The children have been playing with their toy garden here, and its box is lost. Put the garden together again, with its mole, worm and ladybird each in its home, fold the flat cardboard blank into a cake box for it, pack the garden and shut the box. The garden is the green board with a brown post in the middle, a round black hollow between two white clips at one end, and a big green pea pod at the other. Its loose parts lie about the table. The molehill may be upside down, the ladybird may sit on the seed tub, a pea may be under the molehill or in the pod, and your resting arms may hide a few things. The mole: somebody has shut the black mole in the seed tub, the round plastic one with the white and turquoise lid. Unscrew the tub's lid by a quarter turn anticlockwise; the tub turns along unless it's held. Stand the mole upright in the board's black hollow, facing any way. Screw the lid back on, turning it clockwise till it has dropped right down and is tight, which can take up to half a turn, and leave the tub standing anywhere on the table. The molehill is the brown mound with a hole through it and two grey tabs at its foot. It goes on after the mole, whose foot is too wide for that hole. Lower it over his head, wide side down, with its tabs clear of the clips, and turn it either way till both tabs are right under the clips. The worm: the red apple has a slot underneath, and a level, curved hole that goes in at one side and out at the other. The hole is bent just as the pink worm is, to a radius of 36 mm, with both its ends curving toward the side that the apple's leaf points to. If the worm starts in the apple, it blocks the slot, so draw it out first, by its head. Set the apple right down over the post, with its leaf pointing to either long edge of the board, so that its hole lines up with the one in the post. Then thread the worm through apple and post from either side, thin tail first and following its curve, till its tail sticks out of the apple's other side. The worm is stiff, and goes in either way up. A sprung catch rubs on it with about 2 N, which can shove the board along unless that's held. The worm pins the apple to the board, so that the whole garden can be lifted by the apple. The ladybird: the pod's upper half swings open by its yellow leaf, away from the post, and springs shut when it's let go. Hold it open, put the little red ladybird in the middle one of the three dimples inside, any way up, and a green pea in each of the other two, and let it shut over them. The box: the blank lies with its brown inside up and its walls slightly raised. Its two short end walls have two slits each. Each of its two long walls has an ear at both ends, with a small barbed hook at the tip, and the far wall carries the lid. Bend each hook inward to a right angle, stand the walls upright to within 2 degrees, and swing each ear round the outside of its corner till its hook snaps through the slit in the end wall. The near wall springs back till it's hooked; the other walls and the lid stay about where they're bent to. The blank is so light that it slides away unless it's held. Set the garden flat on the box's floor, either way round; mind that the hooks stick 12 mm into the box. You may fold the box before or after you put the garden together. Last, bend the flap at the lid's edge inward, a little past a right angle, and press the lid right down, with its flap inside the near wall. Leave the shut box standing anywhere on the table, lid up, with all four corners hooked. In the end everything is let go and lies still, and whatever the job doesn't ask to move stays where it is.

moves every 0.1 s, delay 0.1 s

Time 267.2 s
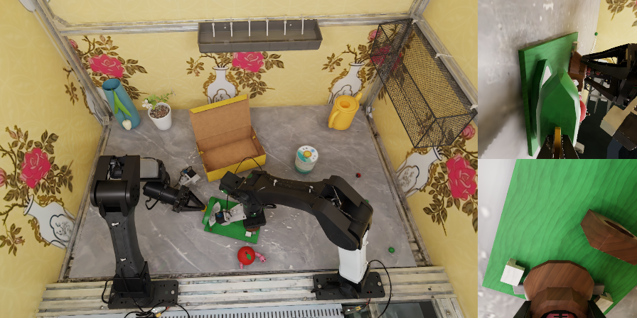C557 R509722334502600500485500599039 L468718344591534476533406491004

R498502500500530500490
R498502500500530500490
R498502499500525500490
R498502499500520500490
R498502499500514500490
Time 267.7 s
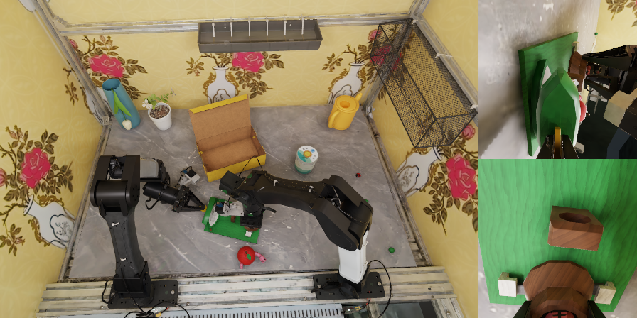C557 R509722334502600500515499599039 L468718344591534476533406491004

R498502500500509500490
R498502500500505500490
R498502500500503500490
R497502500
R498502500
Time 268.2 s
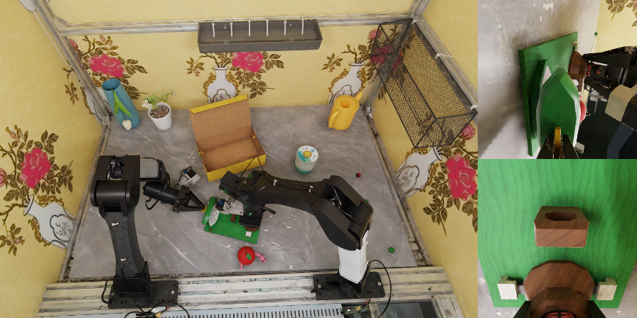C557 R509722334502600500523499597040 L468718344591534476533406491004

R498502500
R498502500
R498502500
R498502500
R498502501
